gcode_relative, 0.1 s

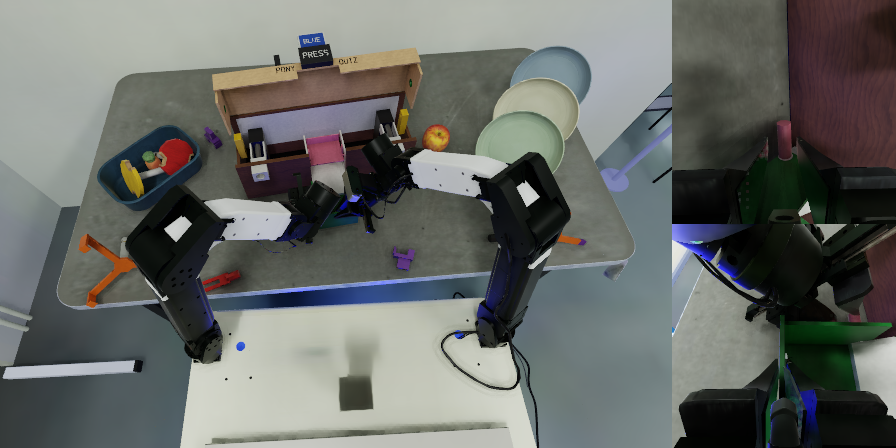R 278 12 63, -10 70 -71, 99 13 0, 4. L 341 98 33, 73 10 -67, 67 6 74, 26. Camera -150 31 819, 47 -1 -88, -5 -100 -1

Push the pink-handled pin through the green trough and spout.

T1 G91 G1 X0.4 Y-1.3 Z-0.1 A0.1 B0.4 C-0.1 S0.0
T2 G91 G1 X-4.4 Y1.5 Z3.6 A0.5 B0.2 C-0.4 S26.0
